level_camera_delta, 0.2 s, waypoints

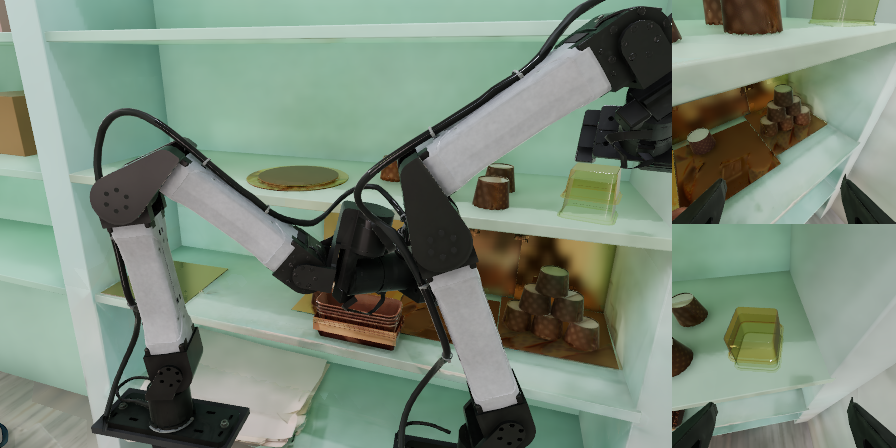R 392 128 609, 44 47 77, 87 0 -50, 90. L 172 325 693, 84 18 52, 53 0 -85, 77. Camera 553, 0 34 94, 100 0 0

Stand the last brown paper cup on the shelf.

R500500500500500500501 L537556517499494501501
